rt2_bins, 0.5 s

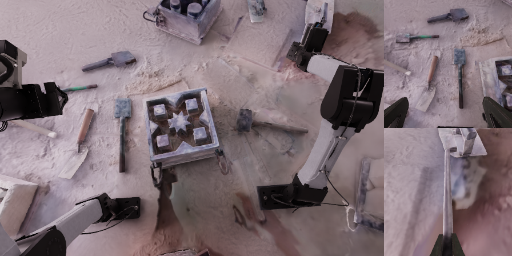R 584 -478 48, 65 -38 -66, -48 -87 3, 12. L 278 360 348, 49 1 -87, 3 -100 1, 92. Camera 60 26 773, 28 -2 -96, -7 -100 0

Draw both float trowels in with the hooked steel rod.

0 129 128 130 127 127 127 255 128 128 128 128 128 128 0
